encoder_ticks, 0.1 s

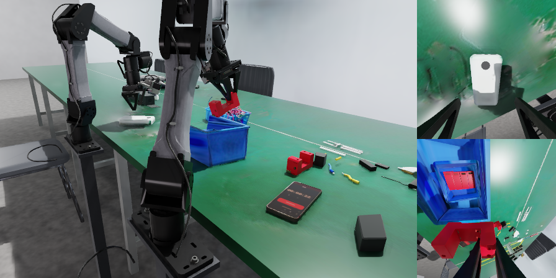R joints 41 119 125 -88 19 -49, 352 -75 194, 29 -16 -94, 96 0 29, 21. L joints 23 91 66 -63 4 63, 257 414 84, 5 -4 -100, -63 -78 1, 92. Camera -200 -702 361, 56 75 -35, 80 -60 0
2510,3405,3474,1044,2261,1486,21,2310,3081,2798,1331,2094,2759,92

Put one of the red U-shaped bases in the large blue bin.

2510,3405,3474,1044,2261,1486,0,2332,3083,2789,1356,2126,2796,92
